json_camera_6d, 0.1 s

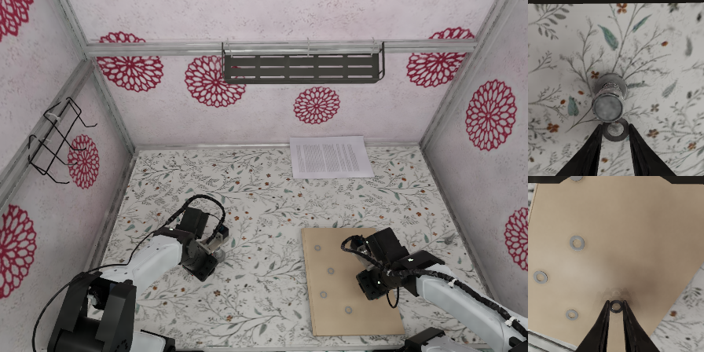R 276 294 847, -15 44 89, 90 -32 31, 18. L -163 261 887, 16 48 86, 78 47 -41, 36. Camera 882, -1 -64 -77
{"right": {"position": [0.276, 0.294, 0.847], "rotation": [-0.416, -0.841, 0.346, 0.897, -0.316, 0.310], "gripper": 0.018}, "left": {"position": [-0.163, 0.261, 0.887], "rotation": [0.603, -0.739, 0.302, 0.781, 0.469, -0.412], "gripper": 0.036}}

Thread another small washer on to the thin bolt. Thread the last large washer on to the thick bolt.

{"right": {"position": [0.316, 0.237, 0.841], "rotation": [-0.217, -0.899, 0.379, 0.973, -0.165, 0.164], "gripper": 0.012}, "left": {"position": [-0.160, 0.212, 0.839], "rotation": [0.567, -0.764, 0.308, 0.809, 0.447, -0.382], "gripper": 0.029}}
